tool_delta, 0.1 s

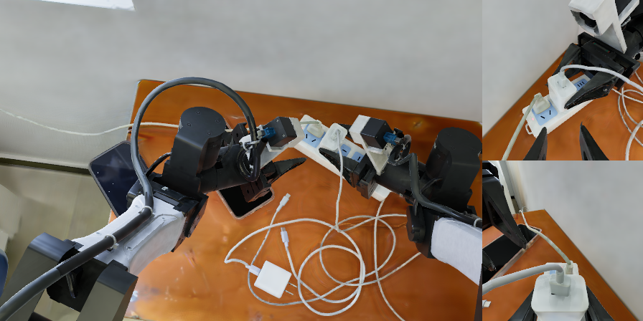R 145 782 262, -79 27 55, 57 -3 82, 41. L 78 756 236, 86 39 32, 35 -2 -94, 30. Camera 846, 0 96 28, 100 0 0

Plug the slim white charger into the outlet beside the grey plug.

R472497501498493508459 L500500500500500500499
